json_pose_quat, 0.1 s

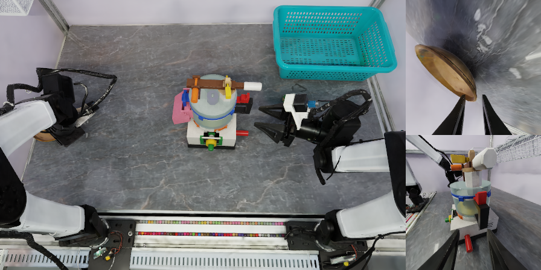R 290 -137 127, 32 95 -6, 95 -32 -5, 46. L 278 455 43, 8 56 -82, -62 -62 -48, 29. Camera 5 -2 693, 38 3 -92, 1 -100 -3
{"right": {"position": [0.290, -0.137, 0.127], "rotation": [0.413, -0.602, -0.410, -0.546], "gripper": 0.046}, "left": {"position": [0.278, 0.455, 0.043], "rotation": [0.291, -0.898, 0.324, 0.058], "gripper": 0.029}}

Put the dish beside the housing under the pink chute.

{"right": {"position": [0.296, -0.151, 0.134], "rotation": [0.386, -0.603, -0.405, -0.568]}, "left": {"position": [0.279, 0.456, 0.034], "rotation": [0.282, -0.899, 0.331, 0.060]}}
